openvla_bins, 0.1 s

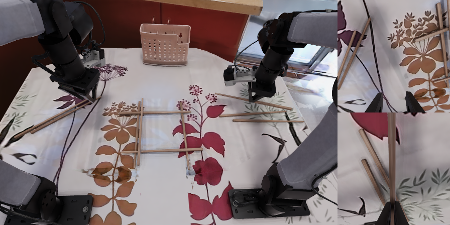R 276 -47 617, -2 59 81, 28 -77 57, 6. L -231 -45 529, -1 55 84, 95 27 -16, 32. Camera 545, 2 -58 -82

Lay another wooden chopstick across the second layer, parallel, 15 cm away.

119 129 124 128 137 140 0 117 124 129 128 132 133 91
